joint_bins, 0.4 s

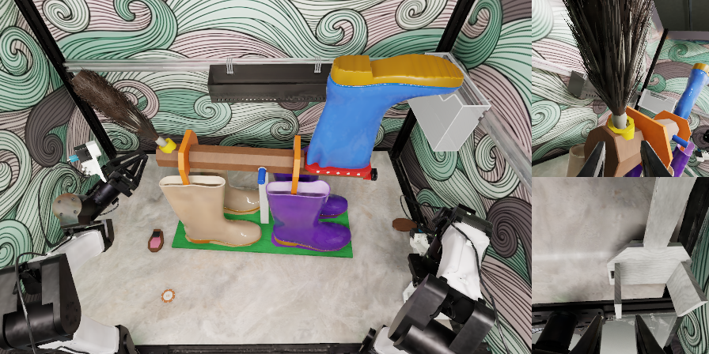R joints -37 80 63 -77 6 -35, 156 -442 122, -12 -3 -99, -3 -100 3, 31. L joints 13 87 43 78 54 -50, 389 258 354, 66 -67 34, -75 -56 35, 33. Camera -127 -56 888, 64 1 -77, 0 -100 -1

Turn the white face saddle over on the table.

126 130 127 131 130 127 83 128 128 128 128 128 128 92
